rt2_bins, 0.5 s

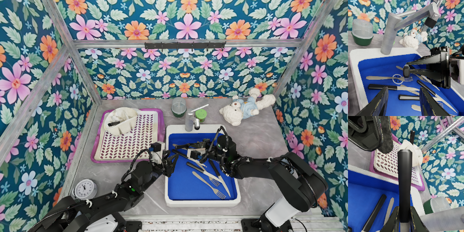R 315 1 137, 44 86 -25, 70 -15 70, 15. L 262 75 163, 74 -65 -17, -56 -74 37, 45. Camera -109 70 892, 63 0 -78, -1 -100 -1

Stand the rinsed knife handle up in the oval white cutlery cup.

0 128 128 128 128 127 128 255 140 118 126 128 128 127 130
